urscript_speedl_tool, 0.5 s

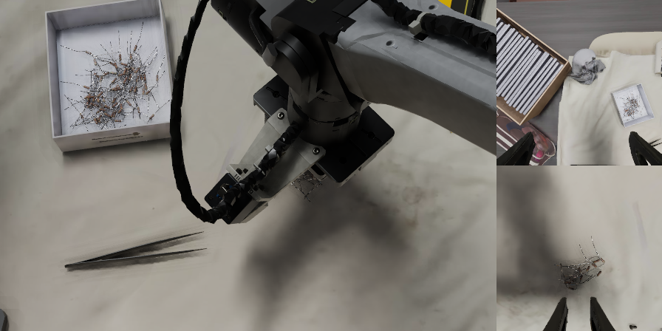R 45 764 280, -1 100 0, -67 -1 74, 23. L -321 487 409, 8 87 49, 98 2 -19, 93. Camera 797, -2 94 33, 100 2 0

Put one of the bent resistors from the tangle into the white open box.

speedl(in_tool([0.000, -0.001, 0.000, -0.01, 0.00, 0.01]), a=5) # right
rq_move(191) # right
speedl(in_tool([0.000, 0.000, 0.000, 0.00, 0.00, 0.00]), a=5) # left
rq_move(0) # left
